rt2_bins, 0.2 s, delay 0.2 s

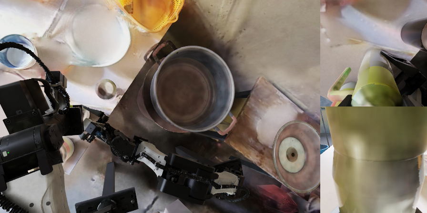R 345 266 53, 71 71 -2, 71 -71 1, 61. L 349 268 172, 20 -7 -98, -13 -99 4, 52. Camera 331 145 714, -1 -24 -97, -18 -96 24

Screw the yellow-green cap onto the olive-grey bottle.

0 128 128 128 128 128 128 201 128 128 128 128 127 128 222
